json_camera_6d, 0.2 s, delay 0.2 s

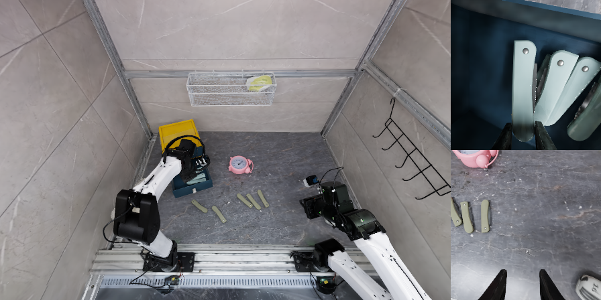R 329 210 746, -16 3 99, 97 -21 16, 33. L -182 117 880, -9 36 93, 53 81 -26, 22. Camera 875, -1 -65 -76
{"right": {"position": [0.329, 0.210, 0.746], "rotation": [-0.208, -0.978, -0.002, 0.965, -0.206, 0.161], "gripper": 0.033}, "left": {"position": [-0.182, 0.117, 0.880], "rotation": [0.845, -0.467, 0.260, 0.527, 0.808, -0.263], "gripper": 0.022}}

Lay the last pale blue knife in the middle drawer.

{"right": {"position": [0.329, 0.210, 0.746], "rotation": [-0.209, -0.978, -0.003, 0.965, -0.207, 0.162], "gripper": 0.033}, "left": {"position": [-0.186, 0.113, 0.882], "rotation": [0.836, -0.483, 0.260, 0.540, 0.808, -0.237], "gripper": 0.010}}
